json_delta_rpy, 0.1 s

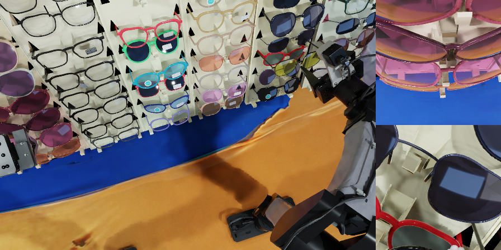R 311 -420 258, 94 11 -31, 25 -87 42, 61. L 272 273 304, 46 -1 -89, 0 -100 1, 92. Camera 47 -21 801, 34 -10 -94, -28 -96 0

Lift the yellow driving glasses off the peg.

{"right": {"position": {"x": -1.9, "y": -0.4, "z": 1.8}, "rotation": {"roll": -0.2, "pitch": -0.4, "yaw": 0.0}, "grip": 0.60}}
